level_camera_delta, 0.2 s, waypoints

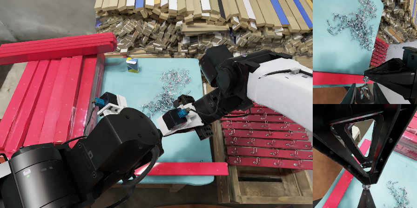R 25 421 152, -74 62 -25, -42 -14 90, 1. L -8 392 134, 43 73 53, 75 -62 25, 27. Camera 569, 0 88 48, 100 0 0

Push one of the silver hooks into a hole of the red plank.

R500500500500500500499 L503500498500502499473
